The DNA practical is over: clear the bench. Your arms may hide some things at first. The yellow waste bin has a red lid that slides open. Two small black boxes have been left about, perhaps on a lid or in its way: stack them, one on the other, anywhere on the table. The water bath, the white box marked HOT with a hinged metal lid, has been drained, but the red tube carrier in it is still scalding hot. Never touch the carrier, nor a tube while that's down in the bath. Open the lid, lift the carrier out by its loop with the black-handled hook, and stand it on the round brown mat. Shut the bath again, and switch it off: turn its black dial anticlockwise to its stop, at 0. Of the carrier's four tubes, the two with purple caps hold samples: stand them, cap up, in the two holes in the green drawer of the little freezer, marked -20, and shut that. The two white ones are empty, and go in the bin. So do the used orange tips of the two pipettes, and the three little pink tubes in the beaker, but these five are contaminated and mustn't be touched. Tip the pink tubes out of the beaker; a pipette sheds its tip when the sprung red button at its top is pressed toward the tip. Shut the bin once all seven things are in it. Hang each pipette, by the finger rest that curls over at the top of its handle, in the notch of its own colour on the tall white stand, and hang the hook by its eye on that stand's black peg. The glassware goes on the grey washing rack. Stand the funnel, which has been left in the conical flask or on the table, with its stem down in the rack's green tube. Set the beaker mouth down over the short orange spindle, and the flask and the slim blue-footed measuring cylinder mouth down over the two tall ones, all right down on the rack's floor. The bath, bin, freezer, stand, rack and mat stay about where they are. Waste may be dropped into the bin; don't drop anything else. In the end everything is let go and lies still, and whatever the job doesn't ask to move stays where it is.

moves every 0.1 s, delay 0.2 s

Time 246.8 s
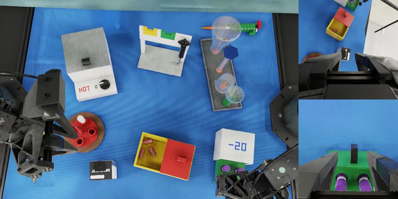C574 R556681240497597474401501515035 L461633269558579480483536592026

L485505502499501503500
L488507502499501503500
L491508501500502503500
L492509501500501504500
L493509500500501504500
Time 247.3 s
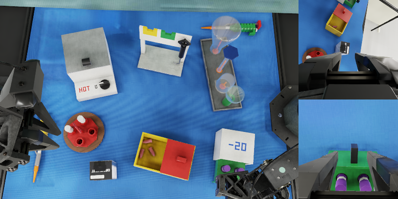C574 R556681240497597474401501515035 L453630271558578475485540591026

L494509500500501503500
L494508500500501503500
L497509500501501503500
L500511500501500504500
L501512500501500504500
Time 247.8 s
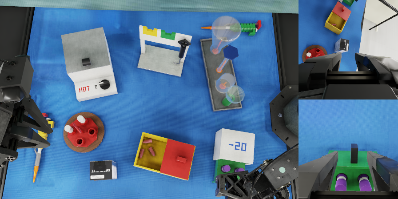C574 R556681240497597474401501515035 L450629271558577473486542590026

L502512499501500504500
L502512499502500504500
L502512499502501504500
L502510499501501503500
L501506499
